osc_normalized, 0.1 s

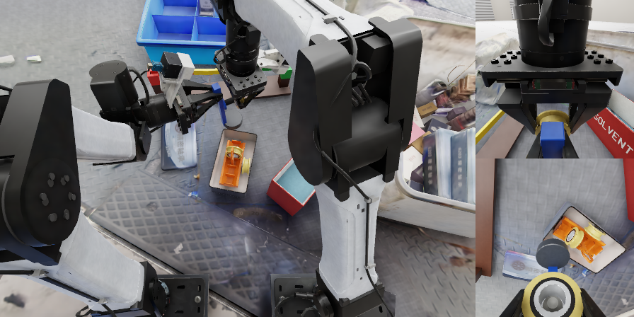R 397 1 201, -3 6 -100, -91 -41 0, 45. L 377 48 235, 40 -91 -10, -92 -40 1, 16. Camera 56 4 659, 39 0 -92, -1 -100 0

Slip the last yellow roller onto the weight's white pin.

[-0.006, 0.010, 0.000, 0.016, 0.003, 0.004, 0.34, 0.000, 0.000, 0.000, 0.000, 0.000, 0.000, 1.00]
